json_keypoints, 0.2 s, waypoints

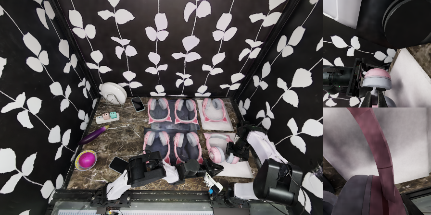R 194 -356 98, -10 -2 -100, -39 -92 5, 58. L 121 -254 135, 12 -99 -5, -24 2 -97, 10. Camera -109 58 897, 64 -1 -77, 0 -100 2
{"right": {"points": [205.2, -354.1, 217.4, 208.8, -320.4, 95.9, 178.5, -391.7, 100.0]}, "left": {"points": [106.6, -134.9, 141.3, 117.7, -253.5, 120.3, 124.9, -254.2, 149.8]}}

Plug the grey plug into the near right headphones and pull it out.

{"right": {"points": [205.3, -354.1, 217.4, 200.8, -339.2, 97.0, 186.4, -372.8, 99.0]}, "left": {"points": [112.0, -134.0, 135.9, 124.7, -252.6, 119.3, 129.5, -253.1, 138.7]}}
